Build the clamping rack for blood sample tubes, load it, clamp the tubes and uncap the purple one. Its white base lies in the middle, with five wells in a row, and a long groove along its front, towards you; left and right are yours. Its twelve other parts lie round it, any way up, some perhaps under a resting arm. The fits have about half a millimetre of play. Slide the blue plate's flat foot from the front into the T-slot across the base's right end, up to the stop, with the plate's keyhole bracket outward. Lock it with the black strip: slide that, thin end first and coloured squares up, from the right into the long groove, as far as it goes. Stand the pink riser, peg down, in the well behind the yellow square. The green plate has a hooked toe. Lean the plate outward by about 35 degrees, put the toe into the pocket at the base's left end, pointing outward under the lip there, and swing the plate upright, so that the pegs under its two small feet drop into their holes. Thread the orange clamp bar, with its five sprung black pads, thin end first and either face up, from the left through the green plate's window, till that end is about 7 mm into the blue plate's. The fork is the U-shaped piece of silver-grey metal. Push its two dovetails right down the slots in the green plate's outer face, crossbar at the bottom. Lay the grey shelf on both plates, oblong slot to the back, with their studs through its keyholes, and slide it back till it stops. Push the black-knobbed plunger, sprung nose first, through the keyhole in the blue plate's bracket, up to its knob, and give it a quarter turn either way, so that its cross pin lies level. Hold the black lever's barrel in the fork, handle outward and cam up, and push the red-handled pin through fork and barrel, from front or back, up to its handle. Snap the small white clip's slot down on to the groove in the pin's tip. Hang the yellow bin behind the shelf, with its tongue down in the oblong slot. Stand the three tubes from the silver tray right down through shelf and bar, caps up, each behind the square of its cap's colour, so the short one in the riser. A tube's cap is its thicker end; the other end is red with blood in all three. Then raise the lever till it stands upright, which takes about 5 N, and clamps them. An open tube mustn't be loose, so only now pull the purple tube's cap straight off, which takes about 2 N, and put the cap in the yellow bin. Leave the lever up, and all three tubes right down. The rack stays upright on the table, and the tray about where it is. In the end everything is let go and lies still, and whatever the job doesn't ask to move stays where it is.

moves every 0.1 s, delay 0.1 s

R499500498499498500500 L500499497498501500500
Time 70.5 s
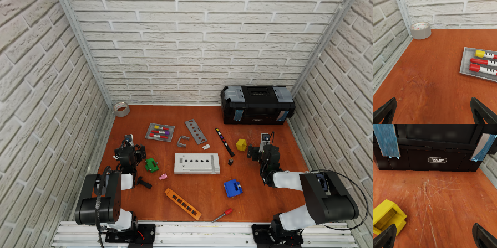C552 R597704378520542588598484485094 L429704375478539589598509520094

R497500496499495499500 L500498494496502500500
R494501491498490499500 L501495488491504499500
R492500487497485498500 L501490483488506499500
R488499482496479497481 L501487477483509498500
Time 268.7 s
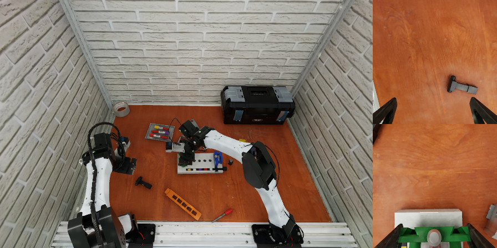C552 R491711362452588500498499600076 L430695343507593536598499482093

R498498499499500515490
R498498498499500515490
R499498498499500515490
R499498498499500515490
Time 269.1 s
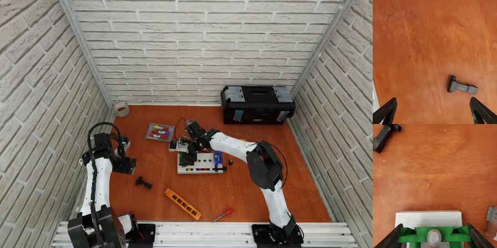C552 R492711362441580500498499600076 L430695343507593536598499482093

R500499498499500515490
R501499498499500515490
R501499498499500514490
R501499498499500514490
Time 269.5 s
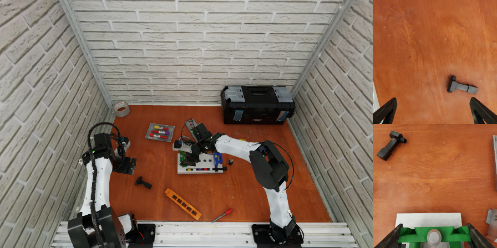C552 R493710362430571499498499600076 L430695343507593536598499482093

R501499498499501513490
R501500498499501513490
R501501498499501512490
R501501498499501511490
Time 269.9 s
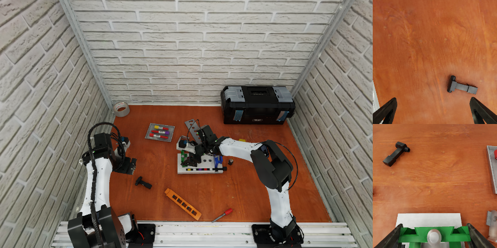C552 R494710362421561499498500600076 L430695343507593536598499482093

R502504497498501509490
R502506497498502507490
R502507497498502505490
R502509497498502504490
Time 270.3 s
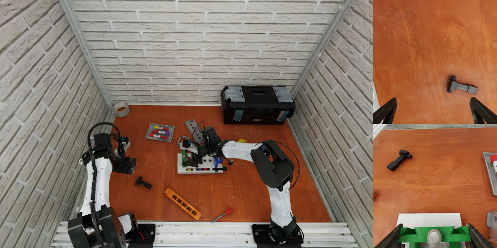C552 R495710362415553498498501600076 L430695343507593536598499482093

R502510496498502502490
R501510496498502501490
R501510496498502500490
R501510496497502499490
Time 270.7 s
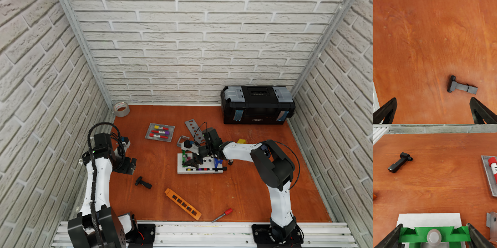C552 R495710362413549499498500600076 L430695343507593536598499482093

R501510496497502499490
R501510496497502498490
R501510496497502498490
R501510496497502498490
R501510496497502498490
R501510496497502498490
R501505498498501499490
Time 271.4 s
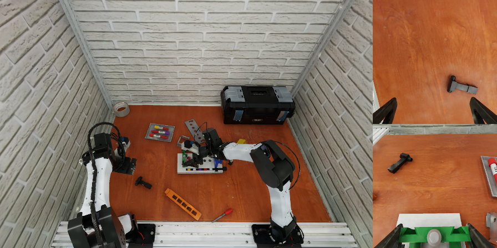C552 R495710362413549499499500600076 L430695343507593536598499482093

R500500500500500500490
R500500500500500500516
R500500499500500500516
R500500499500500500514
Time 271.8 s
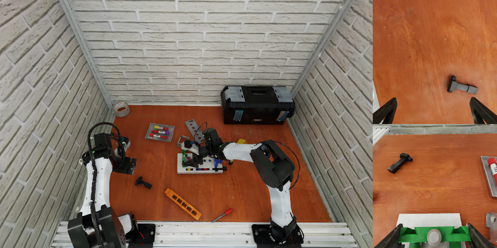C552 R495710362413549499499500600083 L430695343507593536598499482093

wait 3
R503499499 L501501499500502500500
R505497500 L503501498500505500500
R512494500 L508503497500510500500
R518489500 L513505495500516500500
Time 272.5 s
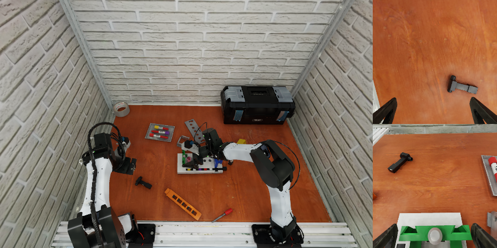C552 R496711362413549499499500600090 L430695343508593536598500480093

R521482499 L519507492499522500460
R522472501 L522510489499526500460
R519463500503499502500 L526511487498529500473
R517462498503500502500 L528512486498531500494
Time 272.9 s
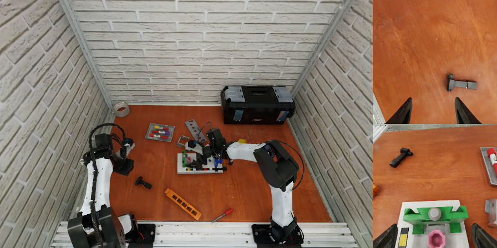C552 R501710362414551499500503600090 L433696342513593535593501463052

R523466494501504499500 L528511486498531500500
R530470492500508497500 L528511485498531500500
R539475492498513495500 L526511485498530500500
R545478495498517493500 L525511485498528500500
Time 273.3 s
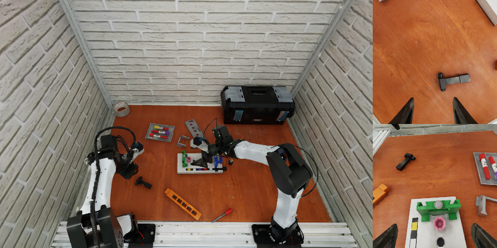C552 R508702360415552502504503600090 L440698340520593530579503439048

R542483497498517493500 L521511486497524499500
R543486498497518493500 L520511486497522499500
R544489497497519492500 L520511486496522499500
R543491496496518492500 L520510486496521499500
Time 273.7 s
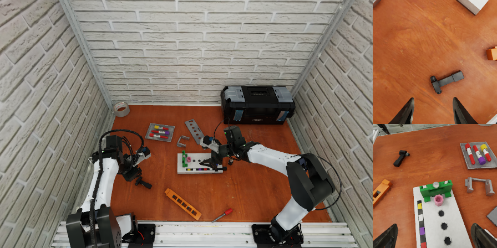C552 R520697358419557514520504598090 L445699339525593525563504423048

R545490496496519492500 L520511485496522499500
R547490496496519492500 L520510485496522499500
R545493495496519492500 L519510485496521498500
R547494493496519492500 L520510484496521498500
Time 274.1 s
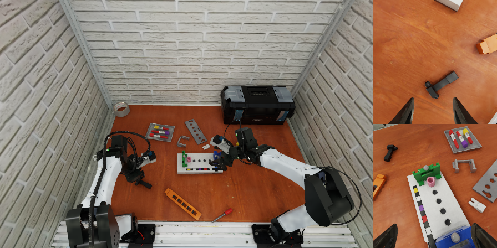C552 R533694357427564525537506593090 L449701337528594519547504412048

R548496492495519491500 L520510484496522498500
R546497492495518492500 L520510484496521499500
R547497492494519492500 L519510484496521499500
R548498490494519492500 L519510483496522499500
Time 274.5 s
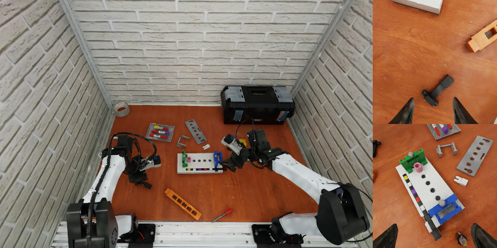C552 R546692355437569534553506584090 L454703336531594514528505404048

R546499490494518492500 L517510483496520499500
R547499489493518492500 L518510482495521499500
R548499488493518492500 L518510482495521499500
R546500488493517492500 L517509482495520499500
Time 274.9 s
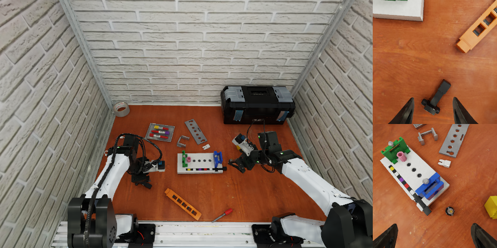C552 R559692353448575541568507573090 L458704335532595508509505401048

R547498487493517492500 L517509482495520499500
R547498487493517492500 L517508482495521499500
R545497488494517492500 L516508483495520499500
R546495489495517492500 L515507483495521500500
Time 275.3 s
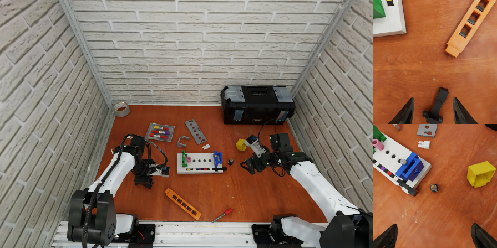C552 R573693350461582542580508559090 L463707332532595500490504401048

R547493490495517492500 L516506484496521500500
R545492491496516493500 L515505485496520500500
R545492491496515492500 L514504486496520500500
R544493490496514492500 L513503487497520500500
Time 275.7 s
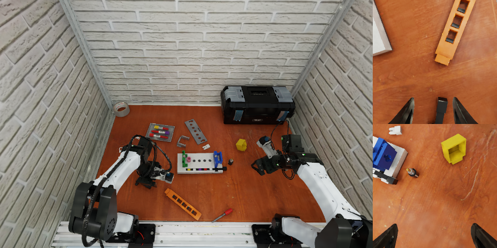C552 R587694348474587541590507542090 L468709330531595493471502404048

R542493490496513492500 L513503487497519501500
R531493493497509493500 L509502488497514501500
R525494494498507494500 L506501490497512501500
R523495495498506495500 L504501491497511501500
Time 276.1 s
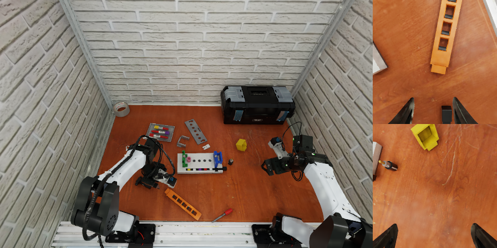C552 R598694345484590540596505529090 L472710328529595488456502410048

R523495495498506495500 L505501490497511502500
R522495496498505495500 L504502489496510502500
R518494497499503495500 L503501490496509502500
R515494498499502495500 L501501491496507502500
